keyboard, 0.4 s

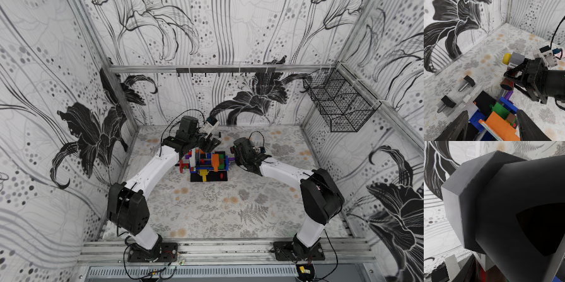R 130 748 561, -12 61 78, 15 79 -59, 44. L 6 622 533, 66 54 52, 62 0 -78, 55. Camera 895, 0 77 64, 100 1 0

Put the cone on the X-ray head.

R> d1 f1 s1 i7 j2 x4
